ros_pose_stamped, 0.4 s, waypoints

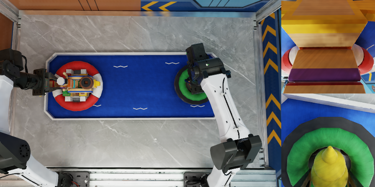R 424 -255 71, 0 -24 -97, -99 -16 4, 56. L 412 333 72, 1 -50 -86, 100 1 1, 31. Camera 301 -10 860, 10 -1 -100, 1 -100 1
right_pose: {position: {x: 0.4243, y: -0.2546, z: 0.0711}, orientation: {x: 0.756, y: -0.643, z: 0.077, w: 0.092}}
right_gripper: {position: 0.0558}
left_pose: {position: {x: 0.4118, y: 0.3333, z: 0.0719}, orientation: {x: 0.682, y: 0.684, z: -0.180, w: 0.189}}
left_gripper: {position: 0.0309}

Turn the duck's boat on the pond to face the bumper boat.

right_pose: {position: {x: 0.4188, y: -0.2649, z: 0.0774}, orientation: {x: 0.701, y: -0.700, z: 0.096, w: 0.095}}
right_gripper: {position: 0.0146}
left_pose: {position: {x: 0.4118, y: 0.3334, z: 0.0719}, orientation: {x: 0.682, y: 0.684, z: -0.179, w: 0.189}}
left_gripper: {position: 0.0000}
